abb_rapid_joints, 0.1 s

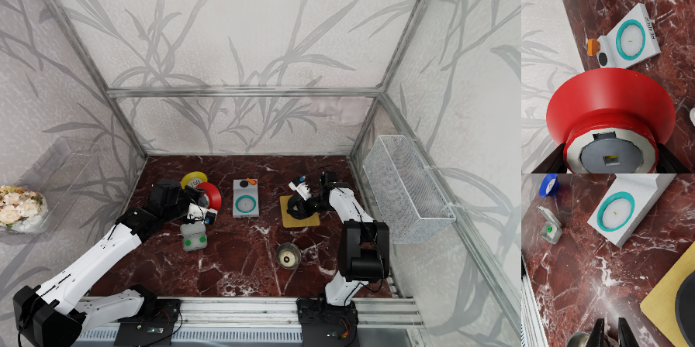R joints -2 96 67 -53 -48 -35, 325 -194 133, 13 74 -66, 62 -58 -53, 15. L joints -28 67 58 -31 1 88, 311 140 228, 66 -36 -66, -59 28 -75, 72. Camera -107 -85 905, 63 1 -78, 1 -100 -1
T_ROB_R: MoveAbsJ [-1.8,96.4,67.1,-52.8,-48.3,-34.6], vmax, fine, tool0;
T_ROB_R: g_MoveTo 14.5;
T_ROB_L: MoveAbsJ [-27.8,67.0,57.9,-31.3,0.9,88.5], vmax, fine, tool0;
T_ROB_L: g_MoveTo 71.7;

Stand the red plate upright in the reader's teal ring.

T_ROB_R: MoveAbsJ [-1.0,98.2,66.4,-53.0,-56.2,-41.1], vmax, fine, tool0;
T_ROB_R: g_MoveTo 14.7;
T_ROB_L: MoveAbsJ [-32.9,70.7,52.2,-11.6,-2.7,87.8], vmax, fine, tool0;
T_ROB_L: g_MoveTo 61.3;
